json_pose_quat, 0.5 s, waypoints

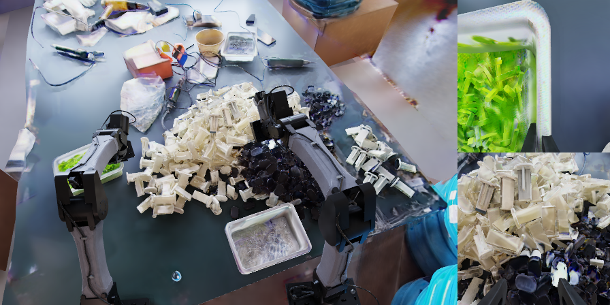R 484 -177 229, 63 17 -76, 27 -96 0, 53. L 530 363 57, 31 37 -88, 39 -89 -23, 5. Camera -96 -35 944, 57 -3 -82, -8 -100 -2
{"right": {"position": [0.484, -0.177, 0.229], "rotation": [0.046, -0.928, -0.126, -0.347], "gripper": 0.053}, "left": {"position": [0.530, 0.363, 0.057], "rotation": [0.158, -0.953, -0.171, -0.192], "gripper": 0.005}}

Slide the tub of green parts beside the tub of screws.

{"right": {"rotation": [0.046, -0.929, -0.127, -0.346], "gripper": 0.054}, "left": {"position": [0.450, 0.377, 0.051], "rotation": [0.180, -0.955, -0.184, -0.147], "gripper": 0.000}}
